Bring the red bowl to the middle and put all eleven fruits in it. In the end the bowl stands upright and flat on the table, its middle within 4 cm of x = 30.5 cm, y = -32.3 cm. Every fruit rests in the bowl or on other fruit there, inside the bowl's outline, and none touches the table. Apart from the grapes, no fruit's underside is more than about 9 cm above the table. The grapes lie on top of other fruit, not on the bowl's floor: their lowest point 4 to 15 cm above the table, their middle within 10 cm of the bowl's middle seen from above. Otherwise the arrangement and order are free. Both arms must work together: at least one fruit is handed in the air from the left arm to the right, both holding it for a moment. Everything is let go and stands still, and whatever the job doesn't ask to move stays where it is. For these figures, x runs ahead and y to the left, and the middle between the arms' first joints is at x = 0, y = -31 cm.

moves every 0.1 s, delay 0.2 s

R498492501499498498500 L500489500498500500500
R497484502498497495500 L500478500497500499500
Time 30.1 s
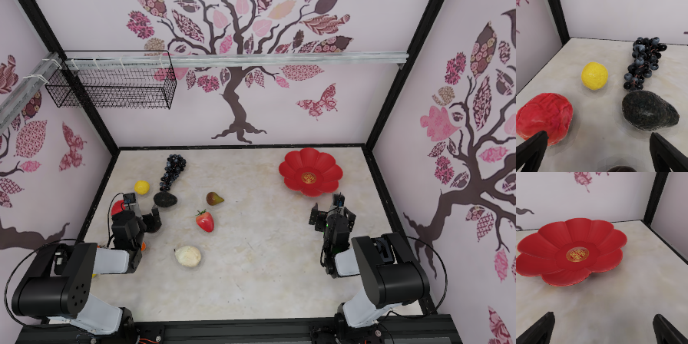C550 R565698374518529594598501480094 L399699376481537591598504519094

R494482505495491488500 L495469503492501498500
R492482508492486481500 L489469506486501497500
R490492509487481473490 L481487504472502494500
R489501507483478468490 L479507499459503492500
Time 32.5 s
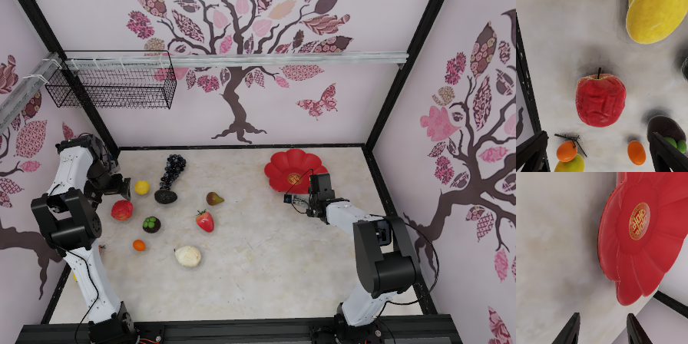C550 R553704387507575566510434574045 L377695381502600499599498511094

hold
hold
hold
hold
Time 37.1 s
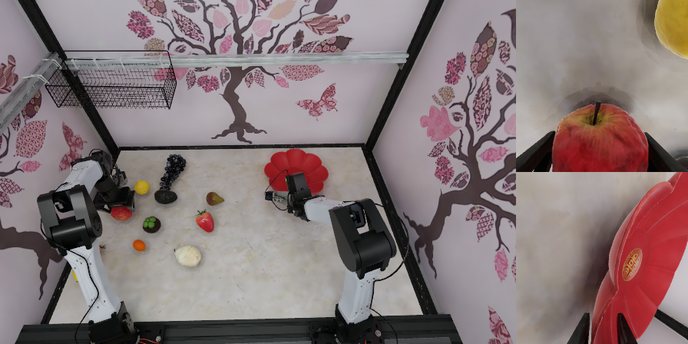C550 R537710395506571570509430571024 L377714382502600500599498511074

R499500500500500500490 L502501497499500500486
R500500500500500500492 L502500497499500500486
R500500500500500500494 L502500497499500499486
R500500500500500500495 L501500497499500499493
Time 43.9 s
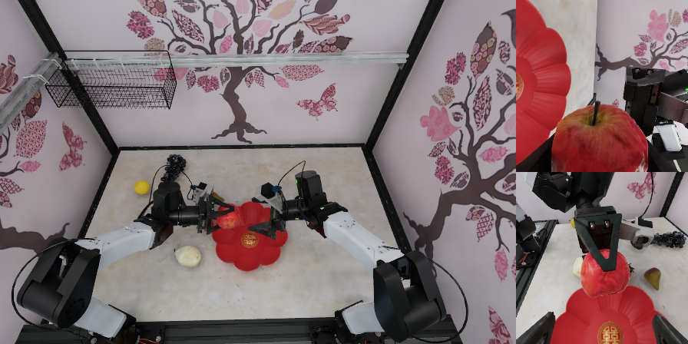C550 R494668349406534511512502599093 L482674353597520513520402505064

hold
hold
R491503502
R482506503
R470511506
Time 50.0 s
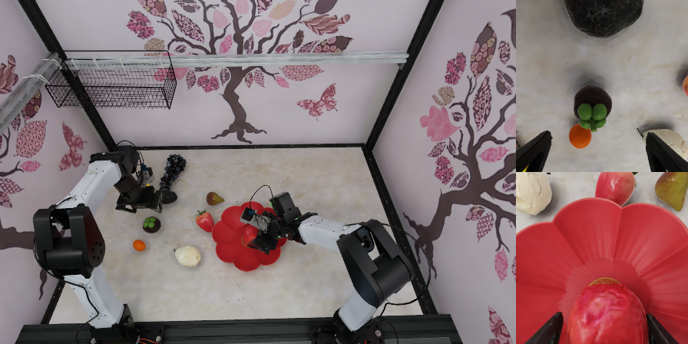C550 R495707352435573521531501595078 L409695369510599502599490494087

R529452485 L493508491495500505500
R537441482499501502500 L495508489494500504500
R543437480500502505500 L496508489494500504500
R552444475499505508505 L497507489494500503500
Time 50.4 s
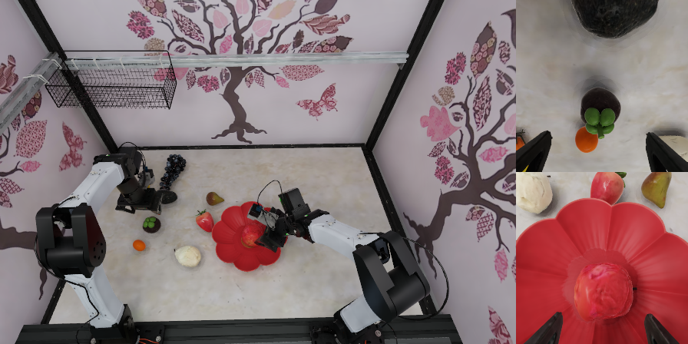C550 R503698352436573525535499594078 L408696369505600503600495494087

R557450472499507510505 L498506491496500502500
R557453471500508512506 L499503493497500501500
R554454470501508514500 L500500495
R551453470501507515505 L500498498
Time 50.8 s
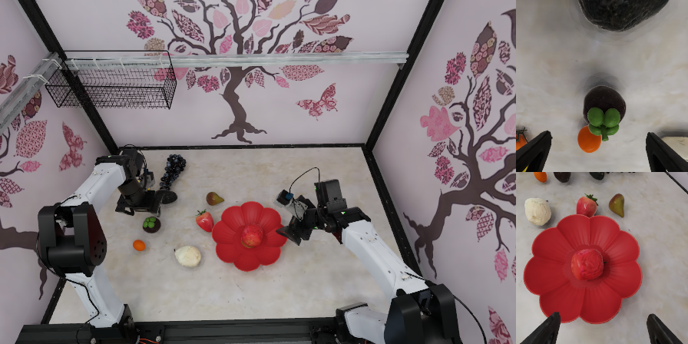C550 R522679351435566538547495588083 L407698368502600500600498493087

R548451471503506516500
R540453472503504516505 L501498501
R532457472503502516500 L500498501
R517466474502498515500 L501498502
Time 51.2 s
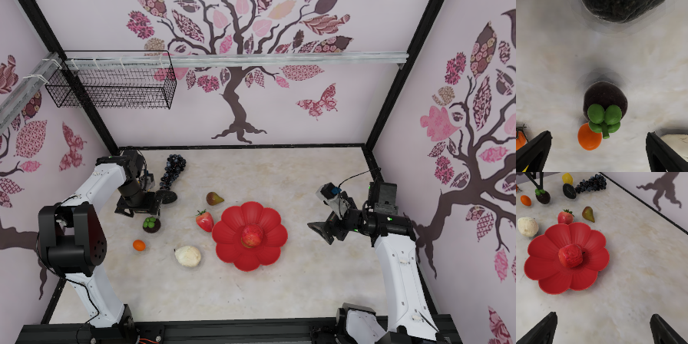C550 R545664348438556555564495577089 L407699367502600498600498493087

R509474477501497514500 L501498502
R495484480500495512500 L500498502
R489488484500495510500 L500498502
R486491488501495508500 L500498502
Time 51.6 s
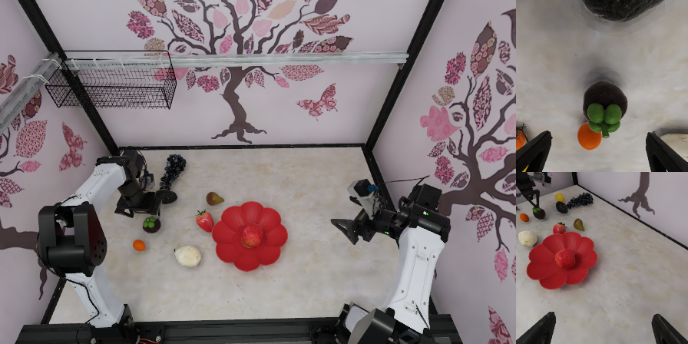C550 R557654344438549561569498573092 L407699366502600498600498493087

R489491491500497507500 L500498502
R491492493500498506500 L500498502
R491492493500498506500
R493493494500499505500
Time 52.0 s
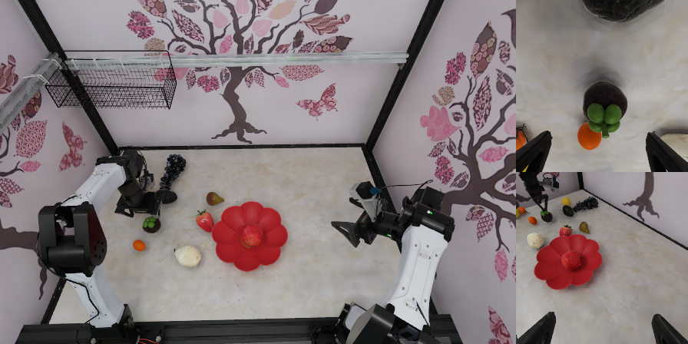C550 R556654342434547559567499575092 L407698367502600498600498493087

R495495496500499503500
R497497497
R499498498
hold
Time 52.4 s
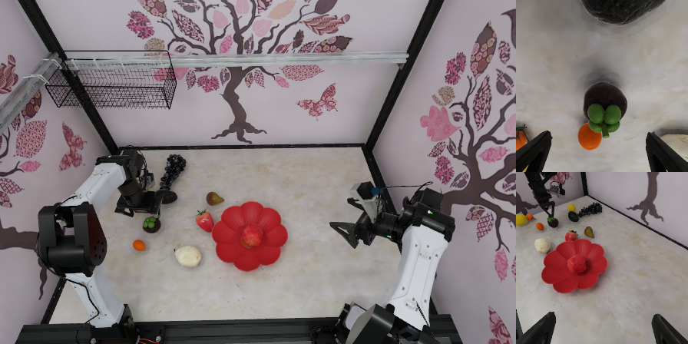C550 R554652341431544558566503575092 L407698367502600498600498493087

hold
hold
hold
hold
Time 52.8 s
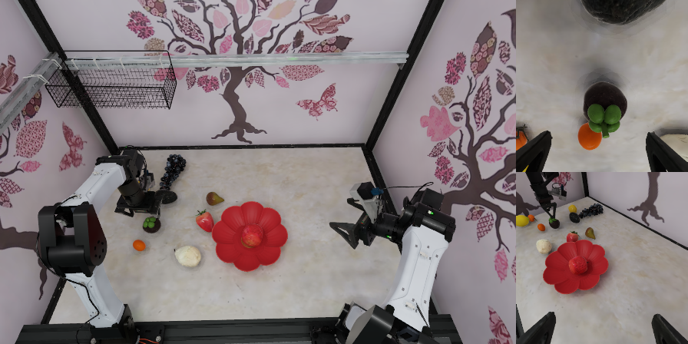C550 R554652341431544558565503576092 L407698367502600498600498493087

L502508498
L504517496
L504529495500501500500
L505537495
L504535499
L502533503
L501530504
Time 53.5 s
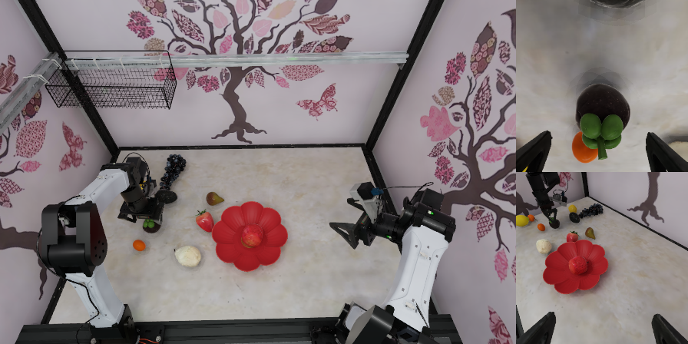C550 R554652340431544558565502576092 L407706365502600496600498493087

L501529503
L502521501501500500495
L502515500500500500495
L502510500500500500491
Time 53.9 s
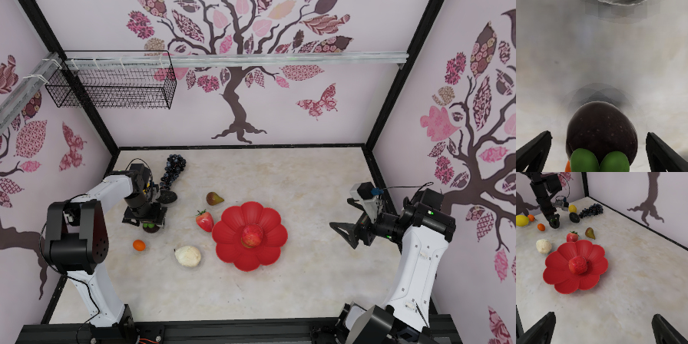C550 R554652340431544558565502576092 L408713365502600498600498492086

L502509498499500500491
L502508497499500500491
L502508496499500500491
L501508496498500500491
